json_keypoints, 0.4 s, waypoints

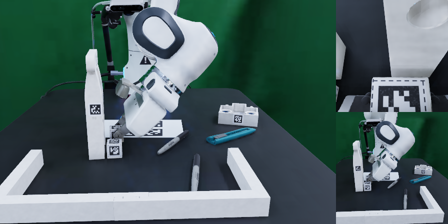R 399 -69 32, 7 -71 -71, -100 -7 -3, 29. Camera 1059 -27 279, -95 9 -30, 10 100 1
{"arm": {"points": [391.1, 15.1, 116.2, 424.0, -67.8, 32.3, 375.0, -71.1, 30.8]}}

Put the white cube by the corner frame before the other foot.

{"arm": {"points": [389.4, 14.7, 117.4, 419.5, -68.7, 33.6, 375.5, -71.7, 32.3]}}
